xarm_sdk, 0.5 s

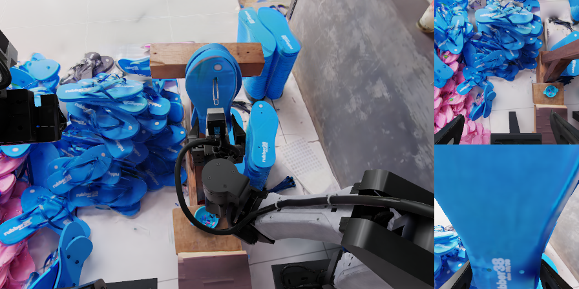R 337 -13 451, 100 -5 -5, -4 -100 8, 70. L 271 285 579, 45 0 -89, 1 -100 1, 92. Camera 23 41 951, 46 -9 -88, -10 -99 5
right.set_servo_cartesian([337.0, -13.4, 451.3, 122.3, -84.4, 55.0])
right.set_gripper_position(644)
left.set_servo_cartesian([270.7, 285.1, 579.5, 179.6, -26.8, 1.0])
left.set_gripper_position(848)

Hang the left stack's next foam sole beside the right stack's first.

right.set_gripper_position(850)
left.set_gripper_position(850)
